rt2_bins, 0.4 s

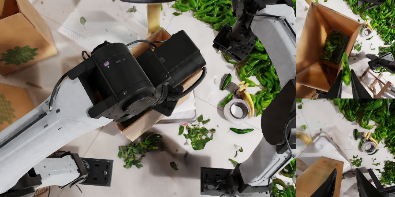R 400 -201 294, 10 1 -100, -53 -84 -6, 46. L 206 -3 444, 29 -19 -94, -43 -90 5, 20. Camera 52 -1 905, 28 6 -96, 7 -100 -4

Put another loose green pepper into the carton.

0 140 110 89 124 145 134 131 128 128 128 129 129 128 210
